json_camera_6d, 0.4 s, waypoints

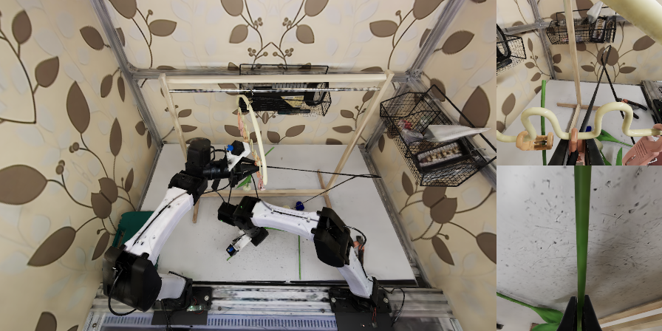R 31 265 861, 18 49 86, -65 -59 47, 4. L 23 3 710, 96 -8 28, 23 81 -54, 15. Camera 900, 0 -63 -77
{"right": {"position": [0.031, 0.265, 0.861], "rotation": [-0.736, 0.644, -0.210, -0.653, -0.591, 0.474], "gripper": 0.004}, "left": {"position": [0.023, 0.003, 0.710], "rotation": [0.183, -0.584, -0.790, 0.233, 0.807, -0.543], "gripper": 0.015}}

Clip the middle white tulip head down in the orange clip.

{"right": {"position": [0.054, 0.186, 0.705], "rotation": [-0.828, 0.484, -0.282, -0.555, -0.777, 0.297], "gripper": 0.000}, "left": {"position": [0.023, 0.003, 0.710], "rotation": [0.183, -0.584, -0.791, 0.231, 0.808, -0.542], "gripper": 0.009}}
